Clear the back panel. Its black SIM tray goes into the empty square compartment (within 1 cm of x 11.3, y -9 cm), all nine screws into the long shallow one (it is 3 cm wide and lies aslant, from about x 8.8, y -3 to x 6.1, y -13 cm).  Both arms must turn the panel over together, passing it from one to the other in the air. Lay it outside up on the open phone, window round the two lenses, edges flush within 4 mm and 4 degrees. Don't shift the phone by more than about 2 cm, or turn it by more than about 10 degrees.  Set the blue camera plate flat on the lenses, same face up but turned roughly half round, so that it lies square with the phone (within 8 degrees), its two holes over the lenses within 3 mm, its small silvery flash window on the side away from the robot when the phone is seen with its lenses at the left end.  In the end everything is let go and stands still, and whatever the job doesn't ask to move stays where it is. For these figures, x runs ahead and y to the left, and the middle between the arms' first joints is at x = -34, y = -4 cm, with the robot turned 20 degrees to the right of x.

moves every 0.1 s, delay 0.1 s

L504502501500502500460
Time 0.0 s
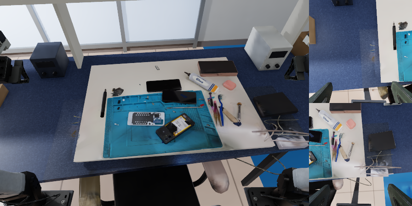C550 R609599361496590544600503504092 L388601362498589546600500504092

L509504502500504500460
L520510504500509501460
L529513506501513502468
L536515506501516502480
L537513505502517502495
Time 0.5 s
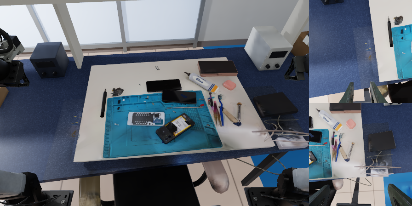C550 R609600361496590544600503504092 L397608364504590543600500492022

L533509504503516502500
L533510504503516502500
L535511504503517502500
L534511504503517502500
L534512505503517502500
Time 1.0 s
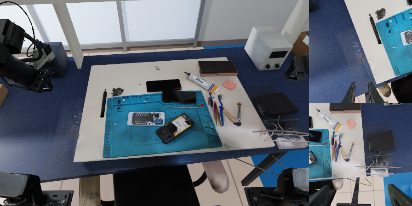C550 R609600361496590544600503504092 L413615366512590541595501469022

L535514506502518502500
L534515505501517502500
L535518506500517502500
L536519507500518502500
L534518507500517502500
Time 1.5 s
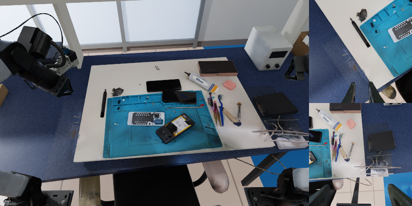C550 R609600361496590544600503504092 L427621369519590539585504448022

L536518507500518502500
L538518506501519501500
L537517505500518501500
L538518504500519501500
L540518506500519500500
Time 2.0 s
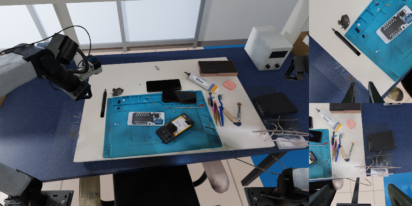C550 R609600361496590544600503504092 L441630371524591533571506430022

L539515506500519500500
L540515506500519500500
L543511509502520498500
L543505512503519497500
L544503512503520497500
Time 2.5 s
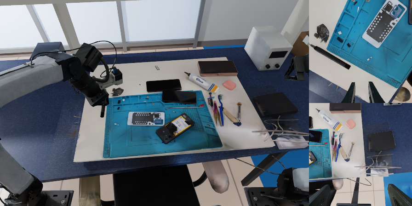C550 R609600361496590544600503504092 L455641372527594523553505415022

L546504512503521497500
L545504512503520496500
L546506511503520496500
L547506511503521496500
L546506510503520496500
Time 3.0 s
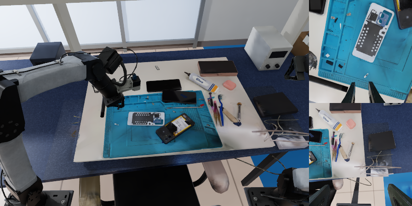C550 R609600361496590544600503504092 L469648375530594515532505405022

L546507510503520497500
L547507511502521497500
L545507509502520497500
L545509508501520497500
L544509507501520497500
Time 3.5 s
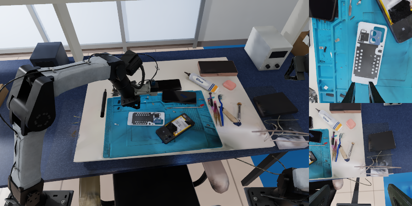C550 R609600361496590544600503504092 L484656378531595507509504400022

L543508507501520496500
L531503504501515496500
L527501503501511496500
L526500504501509496500
L527502504500508496500
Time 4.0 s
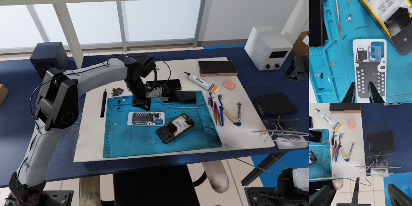C550 R609600361496590544600503504092 L494661381531595502493504400022

L524504501499508497500
L521503501500507497500
L519500501500505496500
L517499501500504496500
L516499501500503497500
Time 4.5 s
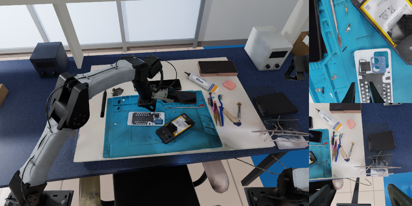C550 R609600361496590544600503504092 L498664381530595499487503401022

L516501500499503497500
L516502500499502497500
L514501499499502497500
L512498499500502497500
L511496499500502497500
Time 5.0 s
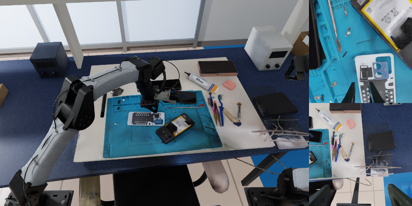C550 R609600361496590544600503504092 L500666381529596497486501401022

L511495500500502496500
L510495500500501496500
L509496500500501497500
L508497499500501497500
L506498499
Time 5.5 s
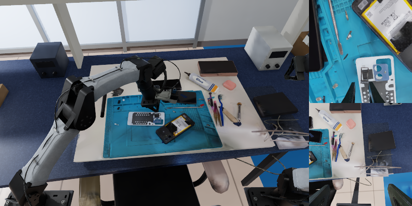C550 R609600361496590544600503504092 L502665382531595497486502401022

L503499499
hold
hold
hold
hold
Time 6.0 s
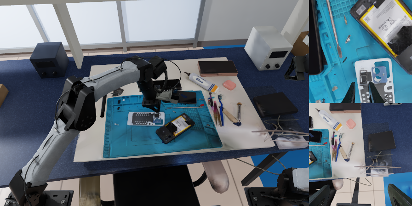C550 R609600361496590544600503504092 L503665381532595497485502401022

L501504501500501500500
L502508500499502500500
L501512499
L500512498498502501500
L498511497497502502500
L497512496497501502500
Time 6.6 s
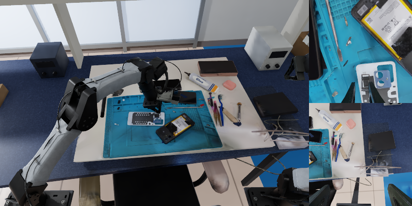C550 R609600361496590544600503504092 L504668382532594495484501401022

L497509497
L497507497
L496509496498501502500
L494511494497501503500
L493511494497501503500
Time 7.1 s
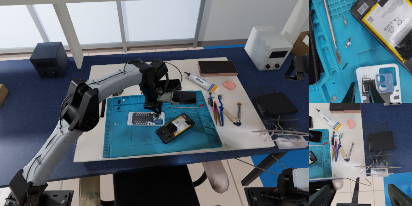C550 R609600361496590544600503504092 L504670382533594495484500401022

L494510494497501503500
L494508494497501503500
L494508494497500503500
L494507495498500503500
L495505496
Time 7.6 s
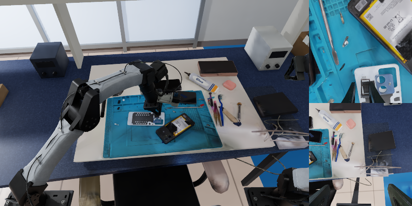C550 R609600361496590544600503504092 L504671381532595494483499401022

L495505496
L495505496
L496504497
L498502499
hold
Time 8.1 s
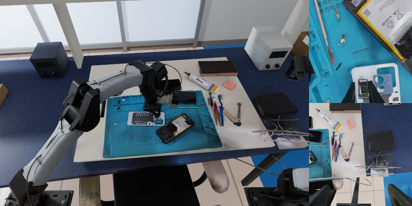C550 R609600361496590544600503504092 L503672381531595493483498401022

hold
L499502500
L499503500
L498503499
L498503499
L498503499499500501487
L498502499499500501487
L498502499499500501494
L499502500
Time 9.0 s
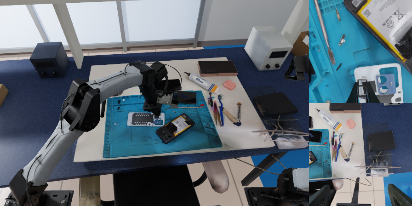C550 R609600361496590544600503504092 L503672381531595493483498401013

L499502500
L499502500
L501493502501500499505
L502484503503500497500
L503475504504500496500
L504467505506500495500
L502462509506496494500
L499458512507491493500
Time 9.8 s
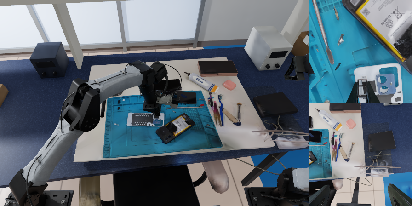C550 R609600361496590544600503504092 L503672380530595492483497401014

L496459514506484493500
L495460517506477493500
L492464518505473494500
L489468519503470495500
L488470521503468495500
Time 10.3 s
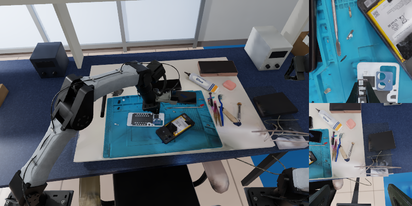C550 R609600361496590544600503504092 L501670381532595500503499400014

L487470522503468495500
L487468522503468495500
L488467522504468494500
L488467523505467494500
L488467522504467494500
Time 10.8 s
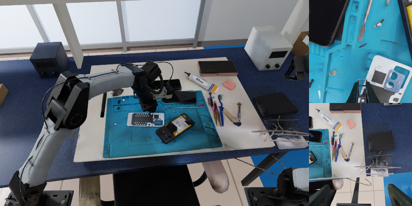C550 R609600361496590544600503504092 L497670385530595510537498407014

L487467523504467494500
L487468523505467494500
L486468524505467494500
L486467523505467494500
L487467524506467494500
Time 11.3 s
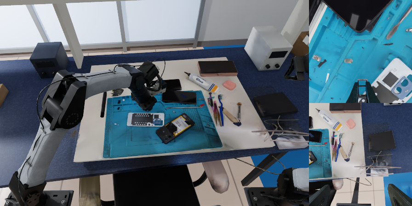C550 R609600361496590544600503504092 L492671389524595518566497425014

L486467524506467494500
L486467524506467494500
L486467524506467494500
L486467524506467494500
L486467524506467494500
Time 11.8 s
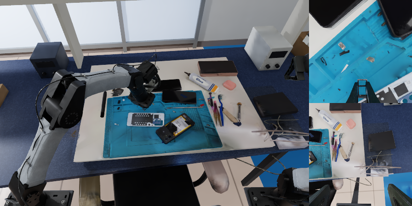C550 R609600361496590544600503504092 L487671392516596524588497452014

L487467526507467494500
L488466528508467494500
L489467529508467494500
L488472528507467494500
L487481528506472495500
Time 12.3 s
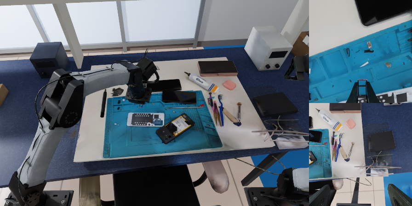C550 R609600361496590544600503504092 L483667396508595529599497485014

L486490526505477497500
L486495523504482498500
L488493521504485499500
L492489520505489498500
L494487520506491498500
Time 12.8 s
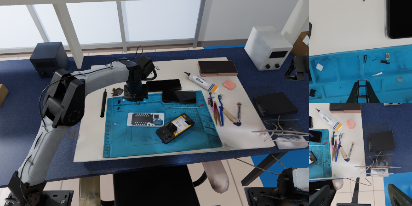C550 R609600361496590544600503504092 L478669399502596528600497503014

L493488520506493498500
L493490520505494498500
L492491520505495499500
L494490518505496499500
L496487516506496498500
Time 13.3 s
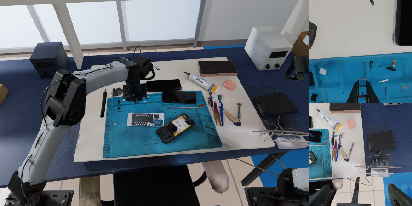C550 R609600361496590544600503504092 L476671401500596527600498506013

L498485515506497498500
L498485515506497498500
L498485515506497498500
L498485515506497498500
L499485514506497498500
L500487510505498499500
L500491506503498499500
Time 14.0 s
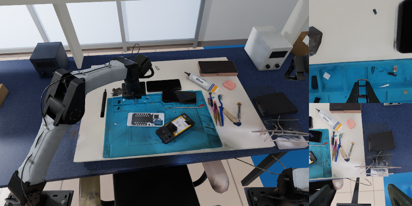C550 R609600361496590544600503504092 L476669404500595530600497508013

L501493503
L501494502
L501495501
L501496500
L501497500
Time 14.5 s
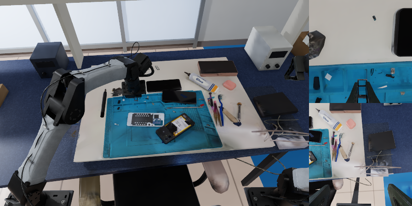C550 R609600361496590544600503504092 L476668405500595532600497509013

L500497500
L500497500
L500497500
L501497500
L500497500
L500497500
L500497500
L500498500
L500498500
L498497503
L495496507502499499500
L494500507501499500500
L495504505
L496508501
L498510500499500502500
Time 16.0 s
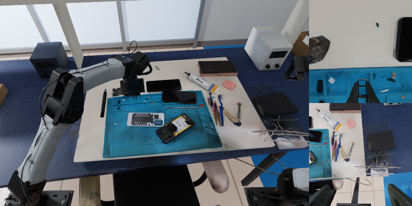C550 R609600361496590544600503504092 L474668407501594534599495511013

L496513498498500503500
L496516497497500503500
L496518496496500503500
L496518496496500503500
L496517496497500503500
L496517496497500503500
L496518496496500503500
L496518496496500503500
L496517496496500503500
L496517496497500503500
L497516497497500503500
L497515497497500503500
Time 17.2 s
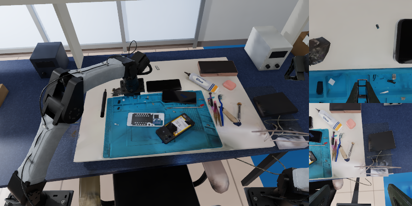C550 R609600361496590544600503504092 L474669407500594533599496511013

L498512497498501502500
L500504499
hold
hold
hold
L500499500500500500514
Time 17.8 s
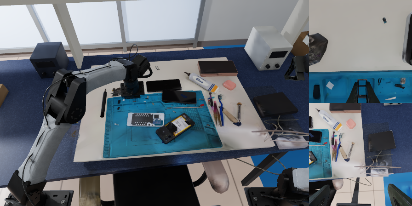C550 R609600361496590544600503504092 L473672406499595531599498511013

L500499500500500500506
hold
hold
hold
hold
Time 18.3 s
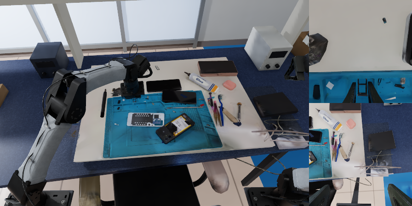C550 R609600361496590544600503504092 L473672407498595531599498511020

hold
L501490501502500499500
L502481503503500498500
L503472504505500497500
L504463505506500495500
L508459502507505495519
L512456498507509495519
L514464492505517497509
L516476486503522500500
L517486482500526501500
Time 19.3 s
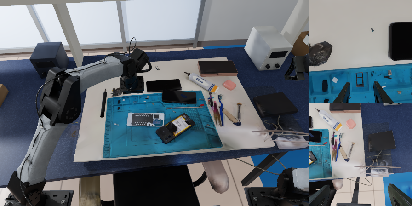C550 R609600361496590544600503504092 L474663407503593537600496501038

L521490478499529502500
L523488477500531501500
L524484478501531500500
L523482478501531500500
L523482479500531500500
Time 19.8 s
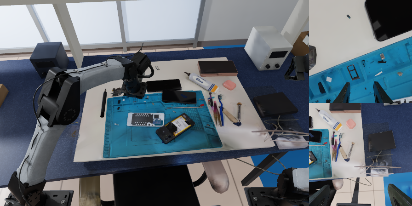C550 R609600361496590544600503504092 L479665401509595532595502468038

L523483478500531500500
L523484477500531500500
L523484477500531500500
L522484476499531500500
L522483476499531500500
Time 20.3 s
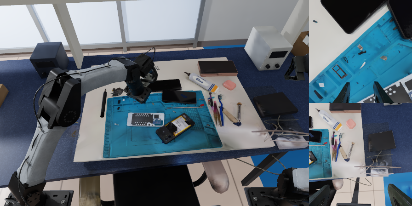C550 R609600361496590544600503504092 L484666395513596525578506438038

L524482478500531499500
L526480480501531498500
L527480482501531498500
L527482481501531498500
L527486481500531499500
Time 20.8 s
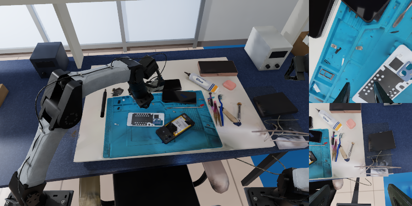C550 R609600361496590544600503504092 L489663388516597518552507415038

L525492479499531500500
L526497480499531500500
L524502479497531501500
L523504478497530501500
L524505479497526500500
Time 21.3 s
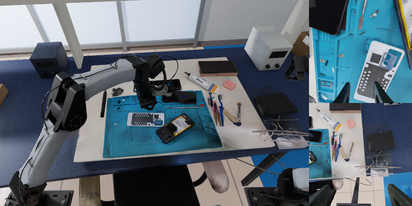C550 R609600361496590544600503504092 L494661382516598511519508402038

L523506479497520500500
L521507481496515499500
L518507483496512499500
L515505486496509498500
L514505487497506498500
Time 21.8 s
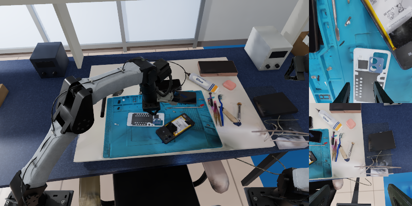C550 R609600361496590544600503504092 L498663378514599507501507400038

L514506486496504498500
L514507485496503498500
L514509485496503499500
L513507487496502498500
L511506490496502498500
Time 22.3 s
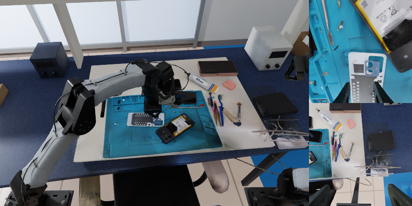C550 R609600361496590544600503504092 L500665375514599506498506400038

L510504491497501498500
L510502492497501498500
L510502492497501497500
L510502492497501497500
L508502492497501498500
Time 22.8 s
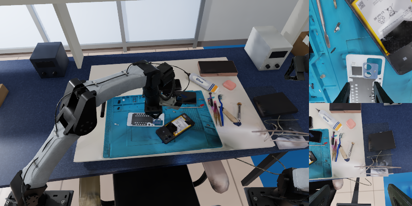C550 R609600361496590544600503504092 L501666375514599505498505400038

L506502495
L504500498
hold
hold
hold
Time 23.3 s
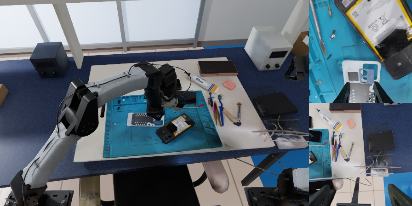C550 R609600361496590544600503504092 L503666373516599503497503400038

hold
hold
hold
hold
hold
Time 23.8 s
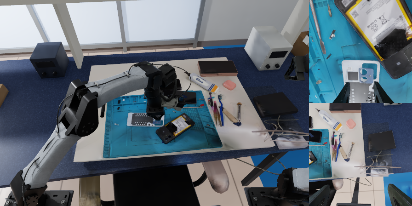C550 R609600361496590544600503504092 L503666373516599503497503400038

L498503498499499501500
L497505495498498502500
L496509494498498503500
L496513494497498503500
L495516493497499504500
L494518493496499505500
L494516493497500505500
